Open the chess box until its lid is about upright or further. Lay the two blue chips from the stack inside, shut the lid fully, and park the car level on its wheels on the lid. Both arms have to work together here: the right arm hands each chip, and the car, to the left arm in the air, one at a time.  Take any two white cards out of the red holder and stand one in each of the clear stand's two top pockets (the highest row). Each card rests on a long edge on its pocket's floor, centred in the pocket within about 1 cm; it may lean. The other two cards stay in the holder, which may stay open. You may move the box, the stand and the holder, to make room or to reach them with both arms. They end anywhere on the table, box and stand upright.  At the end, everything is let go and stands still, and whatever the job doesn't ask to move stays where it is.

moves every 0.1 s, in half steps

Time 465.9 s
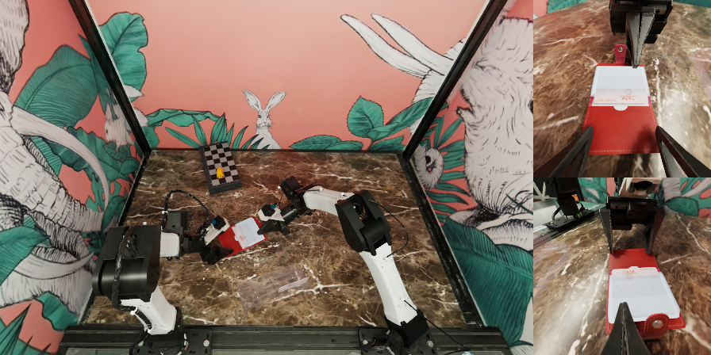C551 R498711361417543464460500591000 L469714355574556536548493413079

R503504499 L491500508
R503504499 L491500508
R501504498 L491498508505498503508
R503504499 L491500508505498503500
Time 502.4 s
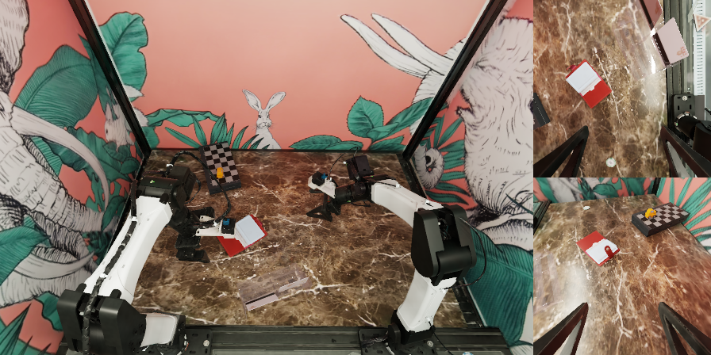C551 R538685375421559517521499598092 L465671331538593500495502400091

L510498506501502494500
L510498506502502492500
L510496506502502492500
L510496506502502492500
L509496505501502494500
L509496505501502494500
L508496507501502494500
L509498505501502494500
L509496505501502494500
L509496505501502494500
L509498505501502494500
L509498505501502494500
L508498507501502494500
L509496505501502494500
L509496505501502494500
L509496505501502494500
L509498505501502494500
L509496505501502494500
L508498507501502494500
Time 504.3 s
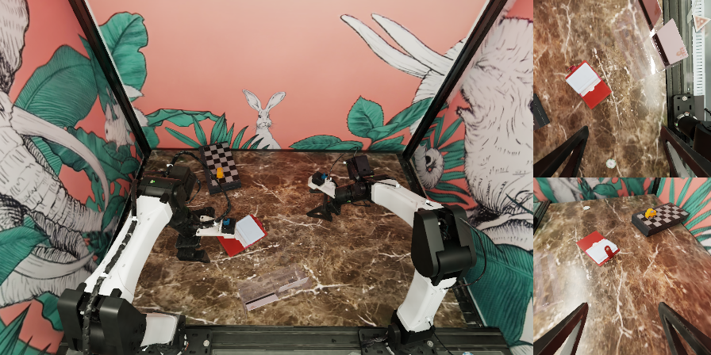C551 R538685375421559517521499598092 L465671331538592499495501400091

L508498507501502494500
L508498507
L506498506
L506498506
L506498506
L506498506
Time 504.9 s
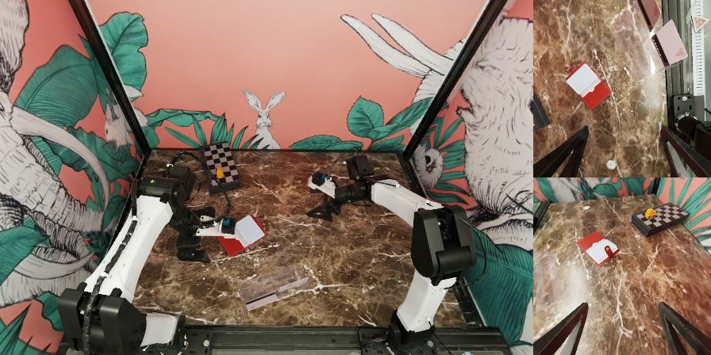C551 R538685375421559517521499598092 L466671331539592499494501400091

L506498506
L505498507
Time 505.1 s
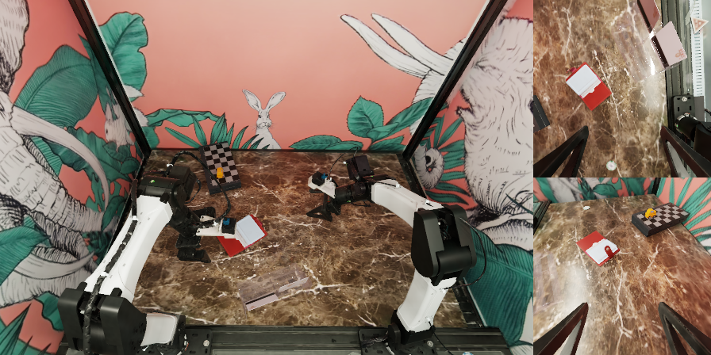C551 R538685375421559517521499598092 L466671331540592499494501400091

done
